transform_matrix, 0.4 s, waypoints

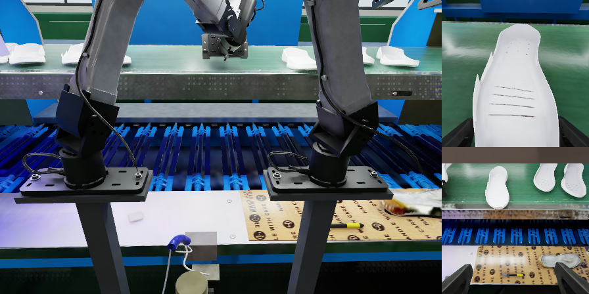R 193 -377 192, 82 2 -57, 2 -100 -1, 92. L 504 -36 48, 92 16 -35, 16 -99 -2, 88. Camera -418 -6 192, 89 -3 -46, -3 -100 1
right matrix: 0.574 0.016 0.819 0.193 -0.002 -1.000 0.020 -0.377 0.819 -0.013 -0.574 0.192; gripper: 0.092
left matrix: 0.345 0.164 0.924 0.504 0.041 -0.986 0.160 -0.036 0.938 -0.017 -0.347 0.048; gripper: 0.088

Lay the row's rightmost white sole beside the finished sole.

right matrix: 0.574 0.016 0.819 0.193 -0.002 -1.000 0.021 -0.377 0.819 -0.014 -0.573 0.192
left matrix: 0.357 0.065 0.932 0.507 0.017 -0.998 0.063 -0.075 0.934 -0.007 -0.357 0.041; gripper: 0.081
